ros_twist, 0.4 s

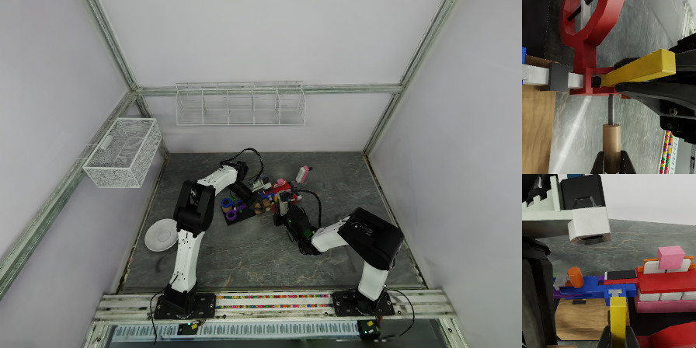R 360 -25 96, 88 39 -29, 39 -92 -6, 9. L 340 38 84, -33 -69 -64, -64 -33 69, 12. Camera -114 58 871, 64 -2 -77, -2 -100 1

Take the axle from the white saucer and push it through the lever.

right_twist: {linear: {x: 0.000, y: 0.000, z: 0.000}, angular: {x: 0.00, y: 0.00, z: 0.00}}
right_gripper: {position: 0.000}
left_twist: {linear: {x: 0.004, y: -0.010, z: -0.001}, angular: {x: 0.00, y: -0.01, z: 0.00}}
left_gripper: {position: 0.001}
